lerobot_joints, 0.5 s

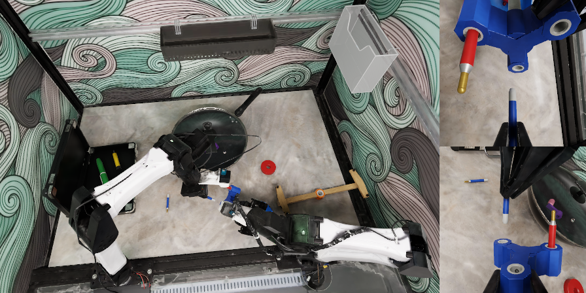R joints 74 43 30 -26 25 -10, 141 -81 172, 62 55 -56, 78 -47 41, 24. L joints -46 103 91 -75 23 50, 193 12 168, -23 -31 -92, -97 15 19, 7. Camera -116 -31 968, 52 -2 -86, -9 -100 -3
{"right_j1.pos": 73.7, "right_j2.pos": 43.3, "right_j3.pos": 30.1, "right_j4.pos": -25.9, "right_j5.pos": 25.2, "right_j6.pos": -9.5, "right_grip.pos": 26, "left_j1.pos": -46.3, "left_j2.pos": 102.6, "left_j3.pos": 91.2, "left_j4.pos": -74.9, "left_j5.pos": 22.5, "left_j6.pos": 50.1, "left_grip.pos": 7}

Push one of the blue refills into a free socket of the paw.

{"right_j1.pos": 73.5, "right_j2.pos": 43.5, "right_j3.pos": 30.0, "right_j4.pos": -24.2, "right_j5.pos": 27.3, "right_j6.pos": -9.6, "right_grip.pos": 0, "left_j1.pos": -47.3, "left_j2.pos": 103.0, "left_j3.pos": 92.9, "left_j4.pos": -73.7, "left_j5.pos": 23.6, "left_j6.pos": 48.5, "left_grip.pos": 0}
